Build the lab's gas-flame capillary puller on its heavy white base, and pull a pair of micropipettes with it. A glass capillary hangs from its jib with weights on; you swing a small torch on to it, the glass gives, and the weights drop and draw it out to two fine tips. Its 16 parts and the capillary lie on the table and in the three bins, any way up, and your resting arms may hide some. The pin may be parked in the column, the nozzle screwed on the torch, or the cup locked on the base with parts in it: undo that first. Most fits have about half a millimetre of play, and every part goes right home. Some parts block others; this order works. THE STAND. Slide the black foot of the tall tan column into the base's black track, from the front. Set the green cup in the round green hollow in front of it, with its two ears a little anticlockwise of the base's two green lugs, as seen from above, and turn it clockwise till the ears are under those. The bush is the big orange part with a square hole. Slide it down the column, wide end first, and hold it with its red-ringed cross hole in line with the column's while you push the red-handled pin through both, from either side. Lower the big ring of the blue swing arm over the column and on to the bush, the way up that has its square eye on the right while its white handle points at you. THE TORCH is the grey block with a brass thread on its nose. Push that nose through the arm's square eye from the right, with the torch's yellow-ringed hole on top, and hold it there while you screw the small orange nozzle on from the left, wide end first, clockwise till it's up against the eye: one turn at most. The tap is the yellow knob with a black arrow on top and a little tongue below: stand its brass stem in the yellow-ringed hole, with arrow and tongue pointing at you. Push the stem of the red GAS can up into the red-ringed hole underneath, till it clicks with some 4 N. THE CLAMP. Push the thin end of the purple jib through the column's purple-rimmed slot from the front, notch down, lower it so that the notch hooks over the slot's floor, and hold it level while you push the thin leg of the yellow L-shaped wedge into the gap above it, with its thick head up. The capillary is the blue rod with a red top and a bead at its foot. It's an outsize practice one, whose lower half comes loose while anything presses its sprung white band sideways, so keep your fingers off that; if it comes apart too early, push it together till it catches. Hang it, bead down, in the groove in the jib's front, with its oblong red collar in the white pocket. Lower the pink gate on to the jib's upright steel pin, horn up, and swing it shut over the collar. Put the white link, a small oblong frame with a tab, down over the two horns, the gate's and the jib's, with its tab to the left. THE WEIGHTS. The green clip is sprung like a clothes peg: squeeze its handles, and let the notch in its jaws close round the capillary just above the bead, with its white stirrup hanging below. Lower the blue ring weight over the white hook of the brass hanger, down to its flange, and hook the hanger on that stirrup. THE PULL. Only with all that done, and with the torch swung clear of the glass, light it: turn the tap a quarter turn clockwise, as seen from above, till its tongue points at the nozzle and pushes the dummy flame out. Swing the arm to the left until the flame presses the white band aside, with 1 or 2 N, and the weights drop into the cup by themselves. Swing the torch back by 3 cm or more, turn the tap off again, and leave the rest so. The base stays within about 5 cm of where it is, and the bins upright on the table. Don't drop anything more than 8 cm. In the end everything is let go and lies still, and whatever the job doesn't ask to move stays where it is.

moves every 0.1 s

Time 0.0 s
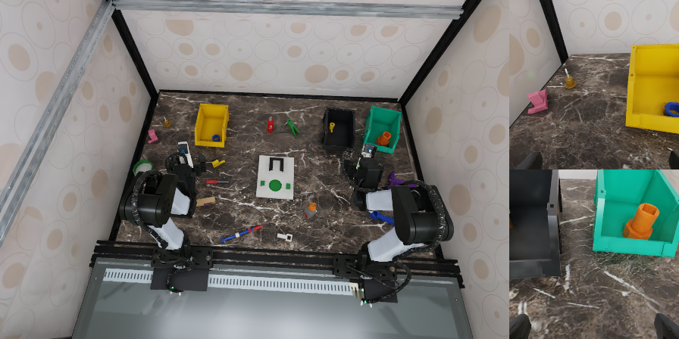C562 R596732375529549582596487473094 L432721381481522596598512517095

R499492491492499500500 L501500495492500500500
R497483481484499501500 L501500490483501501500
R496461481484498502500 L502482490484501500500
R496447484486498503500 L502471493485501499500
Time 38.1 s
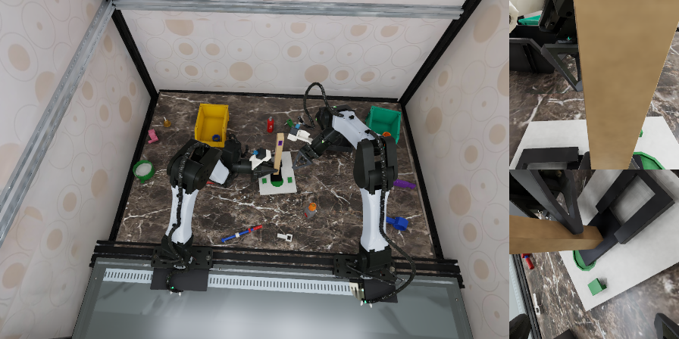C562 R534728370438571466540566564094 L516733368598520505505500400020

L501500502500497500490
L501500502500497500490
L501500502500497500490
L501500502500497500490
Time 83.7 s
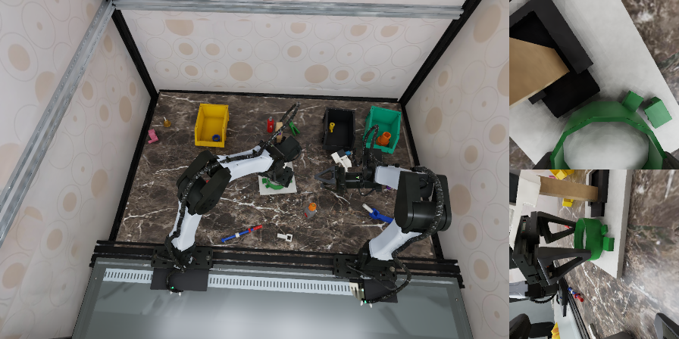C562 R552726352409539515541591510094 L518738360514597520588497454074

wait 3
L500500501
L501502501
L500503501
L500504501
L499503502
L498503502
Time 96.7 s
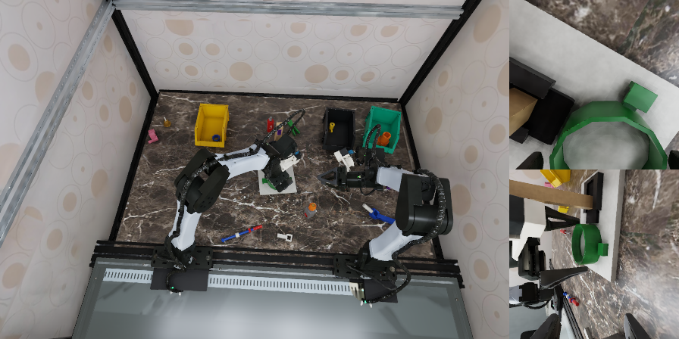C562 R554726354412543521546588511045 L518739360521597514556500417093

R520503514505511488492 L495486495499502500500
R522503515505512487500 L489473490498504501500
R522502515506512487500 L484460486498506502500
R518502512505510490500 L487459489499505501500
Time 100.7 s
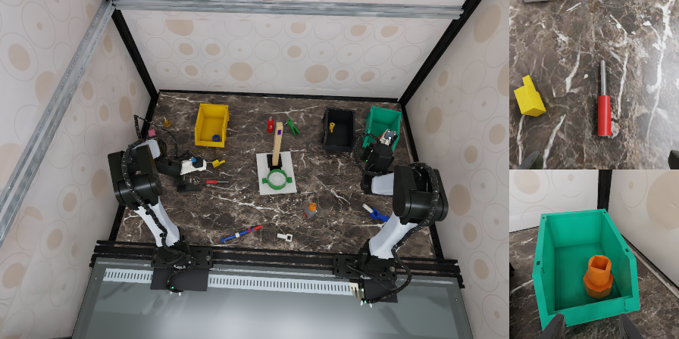C562 R615724390547534581587497451041 L445736359570571504503502400093

R515482514511505497500
R514485511510505497500
R512486511509505498500
R511487511508504498500
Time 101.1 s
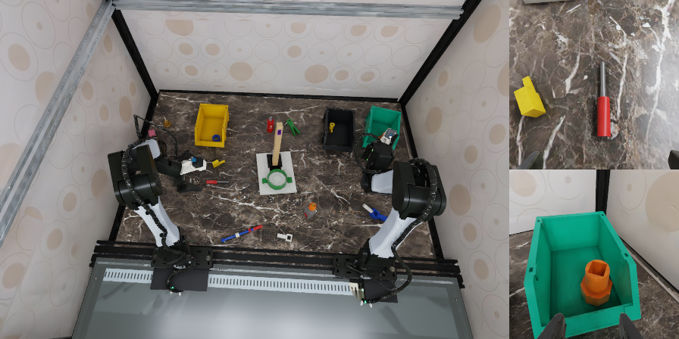C562 R617726391548533581586496450041 L445736359570571503503502400093

R512488511508504498500
R512489511508504498500
R511489510508504499500
R509486509508504499500
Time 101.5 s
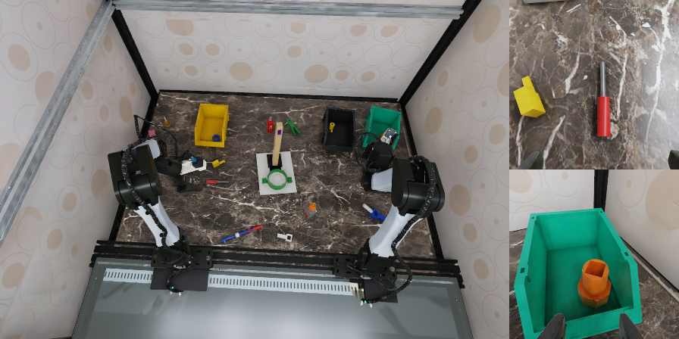C562 R618727393549533580586496449041 L445736359570571503503501400093

R508483508508503499500
R507483507508503499500
R507484506508503499500
R507484506508503499500
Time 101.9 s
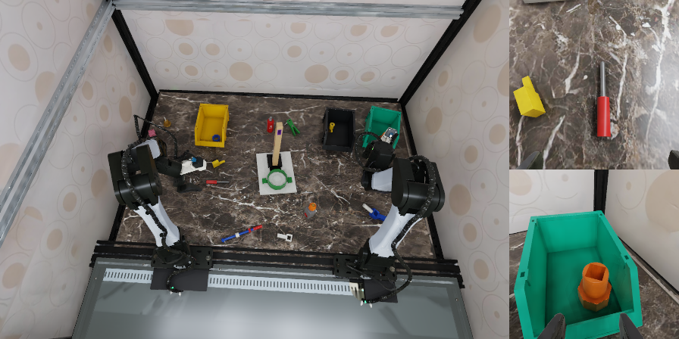C562 R618726393549532581586496449041 L445736359570571503503501400093

R506486505507503499500
R505489504506503499500
R503494501504503499500
R502498500
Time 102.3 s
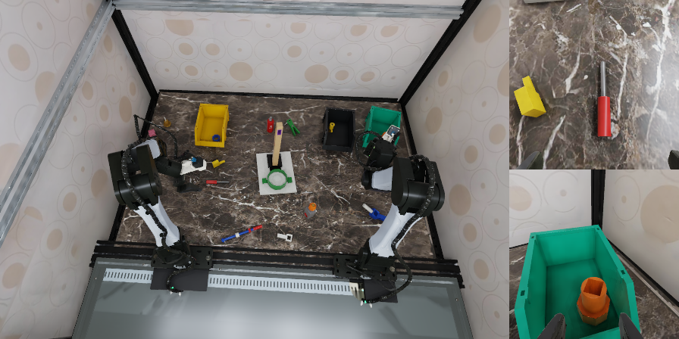C562 R620723395552527581585498447041 L445736359570571503503502400093

hold
hold
hold
hold
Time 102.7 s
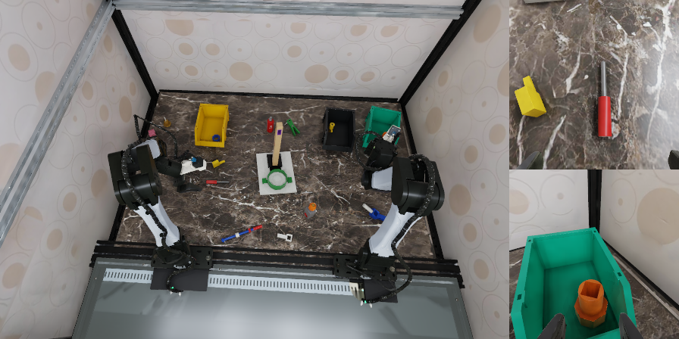C562 R620723394553526581584498446041 L445736359570571504503502400093

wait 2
R502507505500499500500
R504512510501498500500
R505518514
R506520515500498500500
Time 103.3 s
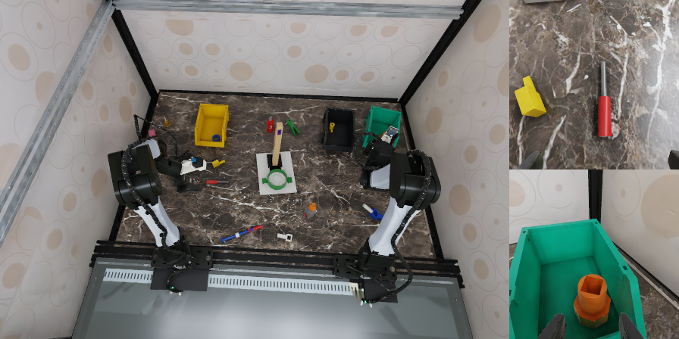C562 R621729397553527580584498446041 L445736359570571504503502400093

R508516517
R508512518500498500500
R506506514
R505504513
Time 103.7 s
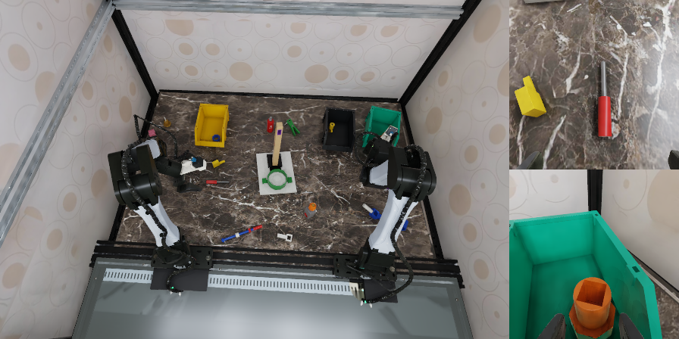C562 R624733402553527580584499445041 L445736359570571504503502400093

R505504512
R505505512
R505506510498497500500
R502505506498497500500
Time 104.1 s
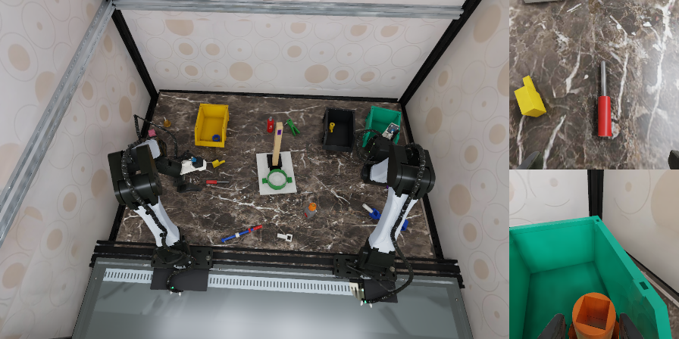C562 R626733405553526581584500445041 L445736359570571504503502400093

R502506505497498499500
R502507506497498499500
R503507507497498499500
R504508507497498500500
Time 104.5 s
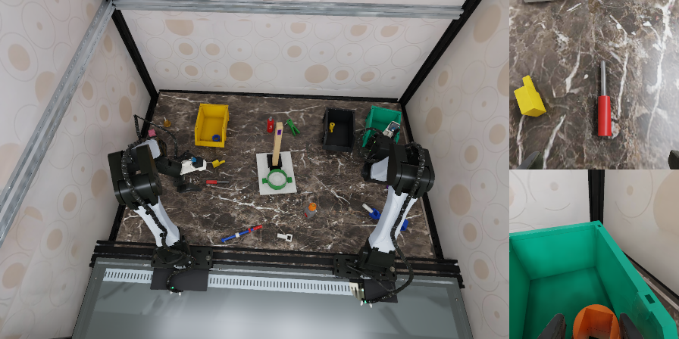C562 R627733408553524581584501445041 L445736359570571503503502400093

R503508503496498500500
R501509501496498500500
R500509499495498500500
R499509499496498500500
R499509499496498500500
R499509499495498500500
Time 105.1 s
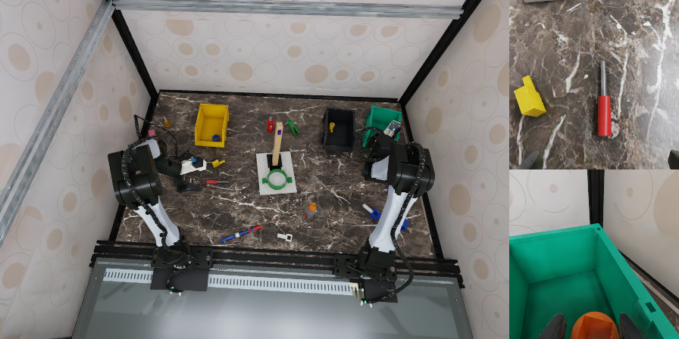C562 R628733408553524582584501446041 L445736359570571503503502400093

R500509499496499500500
R500509499496499499500
R499509498496499499500
R499509498496500500500
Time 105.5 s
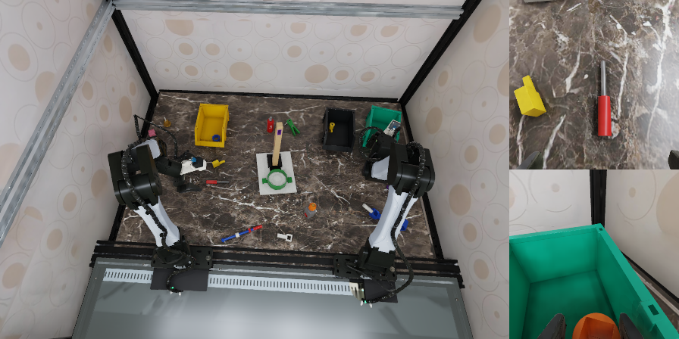C562 R628733409552524582585500447041 L445736359570571503503502400093

R500509497496500500500
R500508497497500500500
R500508497497500500500
R500508497497500500500
R500508497497500500500
R500508497497500500500
R500508497497500500500
R500506498
R500502499499500500500
R500500500500500500500
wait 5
R496497494
R491494487501500500500
R492495487
R491494484
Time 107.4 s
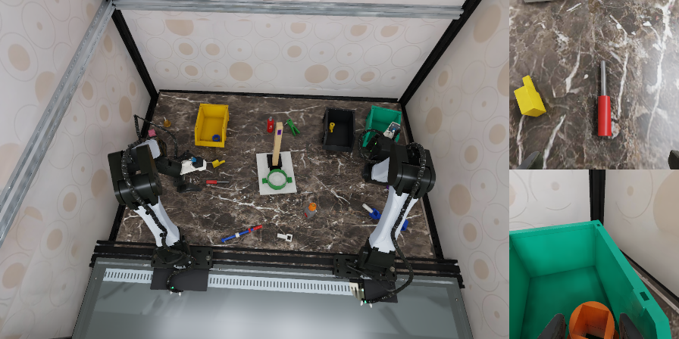C562 R628733406552524582585500447041 L445736359570571503503502400093

R491493486500501500500
R490493484
R491492489
R491492491501501501500
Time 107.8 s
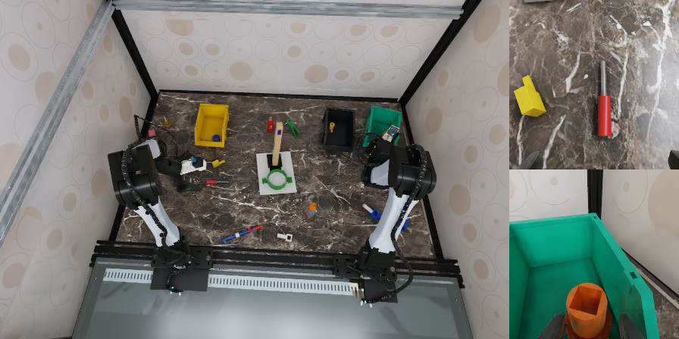C562 R626734402552526581584498446041 L445736359570571503503502400093

R491492492
R490492491501500501500
R490492491
R490491491500500501500
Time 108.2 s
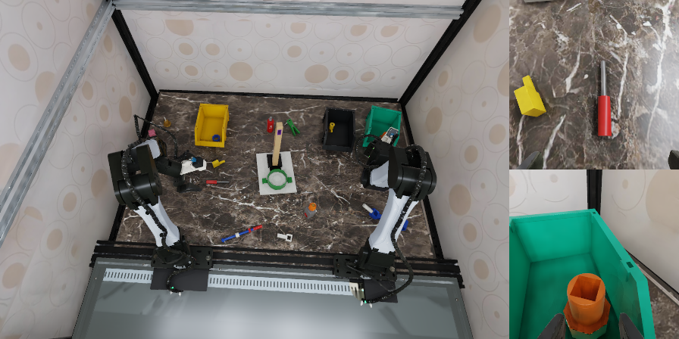C562 R625734400553527581584498446041 L445736359570571503503502400093

R491491493
R492491495
R493490498
R494490498
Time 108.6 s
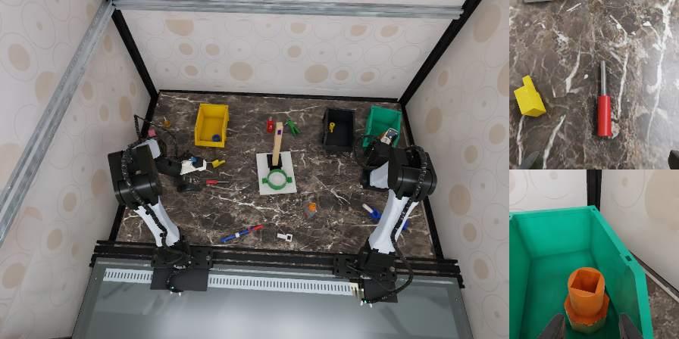C562 R624734399553527580584497446041 L445736359570571503503502400093

R494490498
R494490498
R495490500503500502500
R497490502504500501500
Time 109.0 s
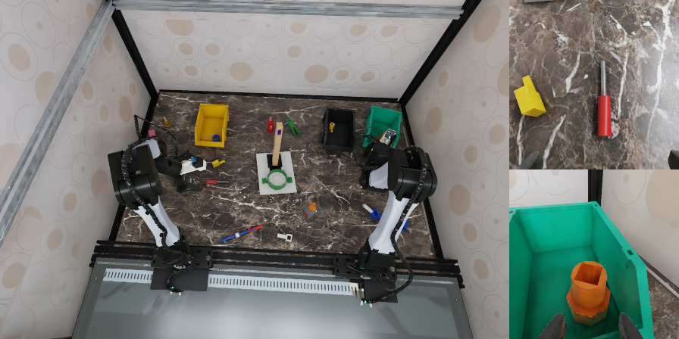C562 R623735398552529580584496446041 L445736359570571503503502400093

R499490503504500501500
R499490503504500501500
R500490503504500500500
R500490503504500500500
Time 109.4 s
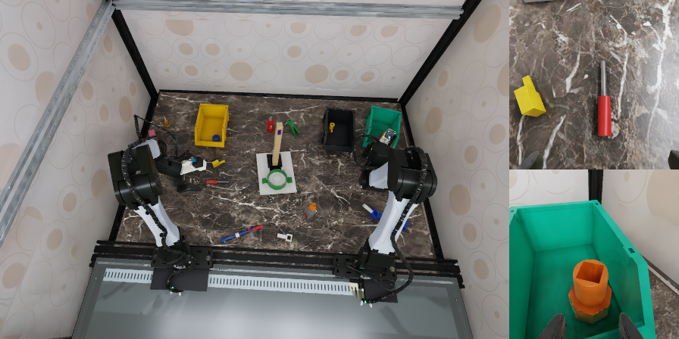C562 R622735398552530580584497446041 L445736359570571503503502400093

R501490503505500500500
R501490503504500500500
R501490503504500500500
R501491503504500499500
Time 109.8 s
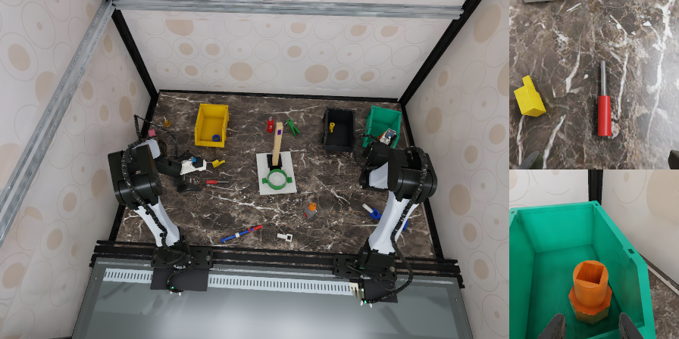C562 R622734398552530580584497446041 L445736359570571503503502400093

R501492503504500499500
R501493502503500499500
R501495502
R500497501
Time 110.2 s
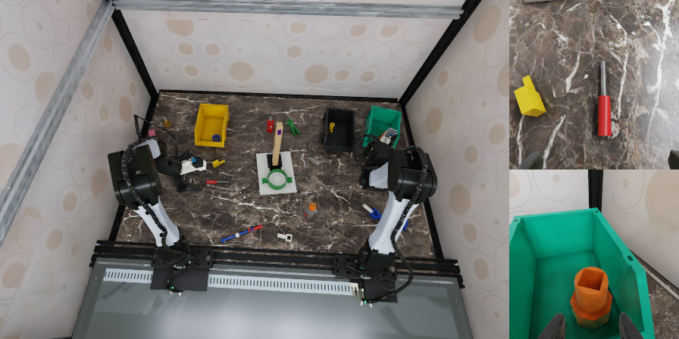C562 R623733398552528581584498446041 L445736359570571503503502400093

R500498501
hold
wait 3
R505503507
R508506512498500500500
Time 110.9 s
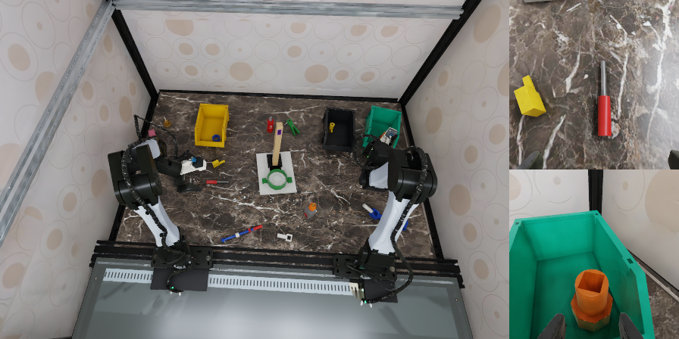C562 R623731399552526581584499446041 L445736359570571503503502400093

R509507513
R508514512496500500500
R509524507493500500500
R509528506492501501500
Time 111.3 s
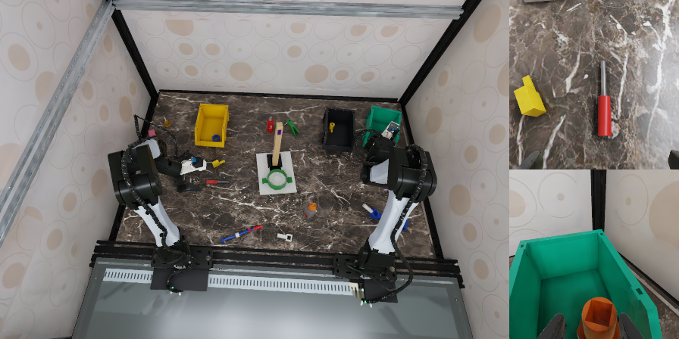C562 R624729404553522582584500446041 L445736359570571503503502400093

R508525506493500501500
R508522506494500501500
R508522506494500501500
R509523505494501501500
